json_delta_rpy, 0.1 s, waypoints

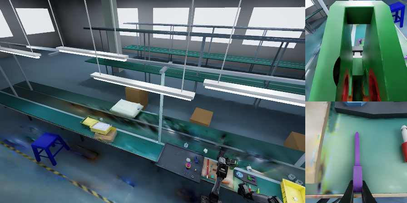R 218 -121 19, 63 -8 -78, -13 -99 0, 13. L 424 -20 166, 9 -91 -40, -95 4 -31, 27. Camera -861 589 1754, 80 25 -54, 30 -95 0

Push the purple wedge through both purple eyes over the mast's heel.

{"right": {"position": {"x": -0.6, "y": -0.6, "z": 7.3}, "rotation": {"roll": 0.0, "pitch": -0.2, "yaw": 0.0}, "grip": 0.01}, "left": {"position": {"x": -0.4, "y": -0.1, "z": 0.2}, "rotation": {"roll": 0.3, "pitch": 0.0, "yaw": 0.0}, "grip": 0.00}}
